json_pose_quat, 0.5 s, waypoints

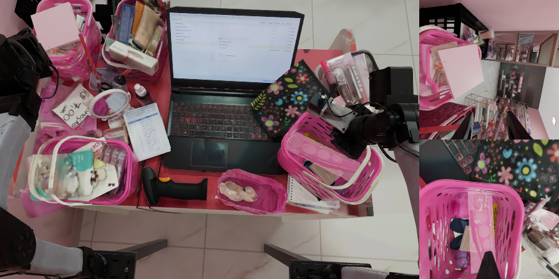R 340 -276 194, 22 18 -96, 82 -56 8, 0. L 531 446 262, 88 29 -37, 36 10 93, 40. Camera 125 -13 860, 28 4 -96, 4 -100 -3
{"right": {"position": [0.340, -0.276, 0.194], "rotation": [0.027, -0.872, -0.469, -0.138], "gripper": 0.000}, "left": {"position": [0.531, 0.446, 0.262], "rotation": [0.324, 0.491, 0.666, 0.458], "gripper": 0.040}}

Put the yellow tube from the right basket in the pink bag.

{"right": {"position": [0.337, -0.316, 0.112], "rotation": [-0.125, -0.877, -0.441, -0.146], "gripper": 0.002}, "left": {"rotation": [0.324, 0.491, 0.667, 0.457]}}
